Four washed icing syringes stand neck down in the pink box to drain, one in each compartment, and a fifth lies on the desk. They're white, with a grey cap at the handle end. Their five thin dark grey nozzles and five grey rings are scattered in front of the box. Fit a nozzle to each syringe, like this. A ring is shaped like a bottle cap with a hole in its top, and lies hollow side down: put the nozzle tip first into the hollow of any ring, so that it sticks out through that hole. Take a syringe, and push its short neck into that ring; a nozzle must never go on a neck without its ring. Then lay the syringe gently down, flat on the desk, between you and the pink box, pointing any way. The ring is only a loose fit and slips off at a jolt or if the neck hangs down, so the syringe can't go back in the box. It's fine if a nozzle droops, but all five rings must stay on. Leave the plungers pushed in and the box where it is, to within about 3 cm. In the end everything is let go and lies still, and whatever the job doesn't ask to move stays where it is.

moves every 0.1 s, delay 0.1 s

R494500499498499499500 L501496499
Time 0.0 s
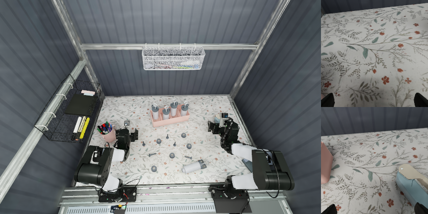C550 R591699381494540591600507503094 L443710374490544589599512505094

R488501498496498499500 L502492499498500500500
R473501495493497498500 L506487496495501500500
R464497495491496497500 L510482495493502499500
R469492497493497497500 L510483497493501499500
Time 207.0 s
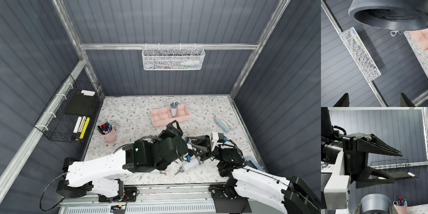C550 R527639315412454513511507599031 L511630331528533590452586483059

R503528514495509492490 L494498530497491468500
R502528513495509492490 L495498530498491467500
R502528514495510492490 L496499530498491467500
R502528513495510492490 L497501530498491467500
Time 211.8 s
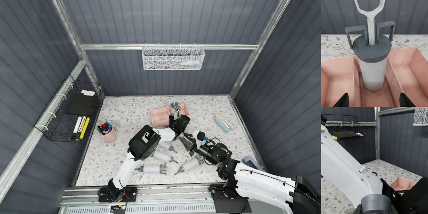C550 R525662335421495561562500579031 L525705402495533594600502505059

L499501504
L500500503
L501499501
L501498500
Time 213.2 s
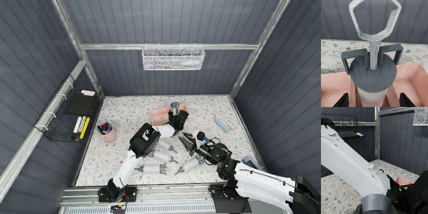C550 R525662335421495562562500579031 L525703412495530595600498506059

L499507516497502504500
L501507509497502504500
L501506505497502504500
L500507501497501504500
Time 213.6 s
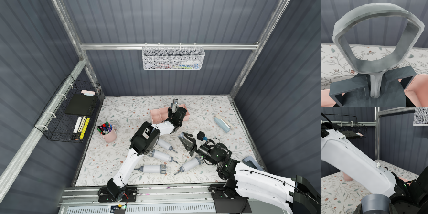C550 R525662335421495562562500579031 L524703418495530595600498506059

L499507499497501504500
L499507499498500503500
L499507499498500503500
L499506500498500503500
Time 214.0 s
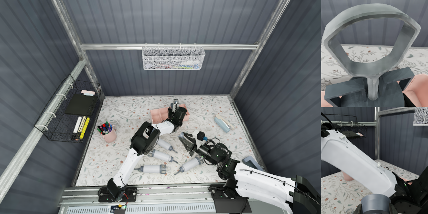C550 R525662335421495562562500579031 L524704418495531595600499505059

L499505500498500503500
L499503500499500502468
L499501500500500501468
L499500500500500500483
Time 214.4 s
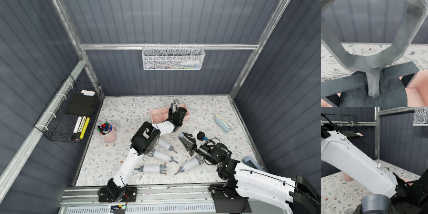C550 R525662335421495562562500579031 L524705418495532594600501505044

L499500500500500500486
L499500500500500500486
L499500500500500500486
L499494500
L499489500
L499474500
L500459500
L499457499
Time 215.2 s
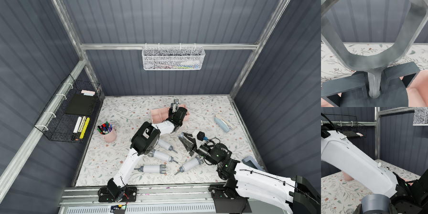C550 R525662335421495562562500579031 L524705418494534594600503505043

L500443499
L500430498503500496490
L501423498504500495490
R499502500499500499490 L498422493502499492490
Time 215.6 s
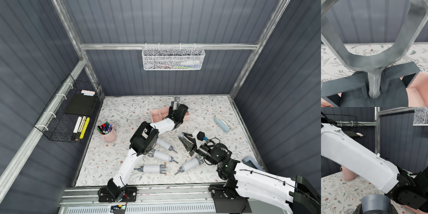C550 R525662335421495562562500579031 L524699418493537593600506505043

R499503501 L495428488499498490490
R498505501498499497490 L491447481492497487490
R498507502497499497490 L488464475487495484490
R498508502497499496490 L485479471483494482490
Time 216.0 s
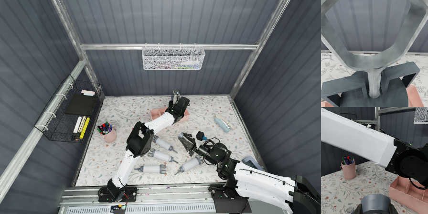C550 R524663335421497561561500579031 L523684416494541591600500506043

R497510503497498495490 L483488469481493480490
R497510503496498495490 L482490468480493479490
R497510502496498495490 L482489467480492478490
R497510502496498495490 L483485467481492477490
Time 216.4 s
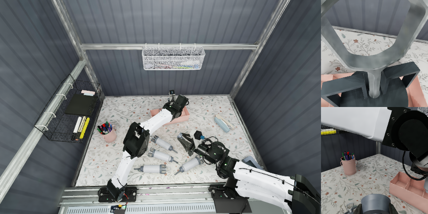C550 R523665336421502561561500579031 L519687408496560580598489514043

R497511502496498495490 L485483467481492477490
R497512503496497495490 L485483467481492477490
R497511503496497495490 L486485466481492477490
R497510502497497495490 L487486466480492478490
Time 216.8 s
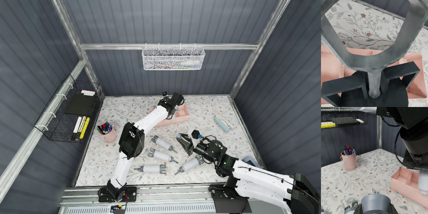C550 R522668337420508560560500580031 L513688401502576565594476525043

R497509502497497495490 L487488464480492478490
R497510502497497495490 L487491463479492479490
R498510502496498495490 L487493462478493479490
R497511502496498495490 L488495462478493479490
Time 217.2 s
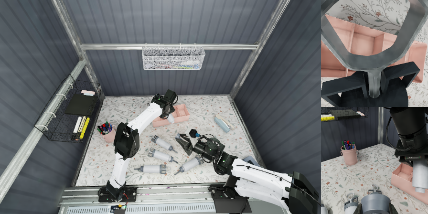C550 R521670337420514558558500581031 L509688393513586549586465539043

R498510502497497495490 L488495461478493480490
R497511502497497494490 L489495461478493480490
R498511502496497494490 L490494461478493480490
R497510501496497495490 L490493461478494479490
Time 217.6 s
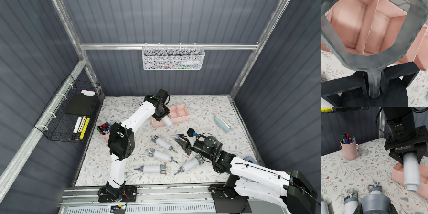C550 R520673338420520556557500582031 L504691385525592531576462553043

R498510502496498495490 L491493461478494479490
R498511502496498495490 L491492461478494479490
R498511502496498495490 L493492460478494479490
R498511502496497495490 L493491460478494479490
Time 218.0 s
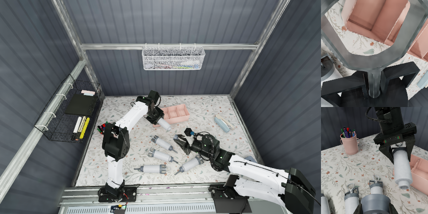C550 R519676339420526554556500583031 L498694378539591514565462566043

R498511502496497495490 L494491460477494479490
R498511502496497495490 L494490461477494479490
R498510502496497495490 L494490461477494479490
R499508501497498497490 L498488467483496484490
